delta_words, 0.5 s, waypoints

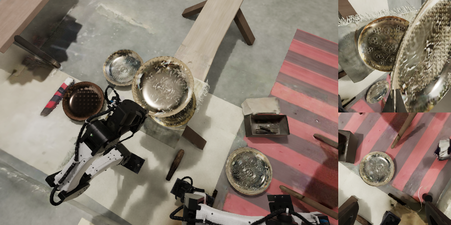R 397 747 -155, 49 87 6, 11 0 -99, 94. L -92 742 211, 43 74 53, 46 -68 57, 3. Camera 1218, 0 96 27, 100 0 0

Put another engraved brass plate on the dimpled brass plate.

R right 0 tipaway 0 L right 172 down 47 near 100 tipaway 3 cw 36 tipright 2 close 3
